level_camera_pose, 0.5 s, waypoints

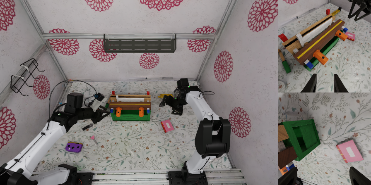R 166 729 474, -41 89 19, 85 45 -27, 91. L -184 651 408, 68 57 46, 62 -10 -78, 31. Camera 881, -1 77 64, 100 1 0
R542682369459589519585545473091 L454663352568557546562490422031

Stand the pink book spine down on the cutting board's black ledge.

R551687365464593507569532435092 L454660353567553552565492425032
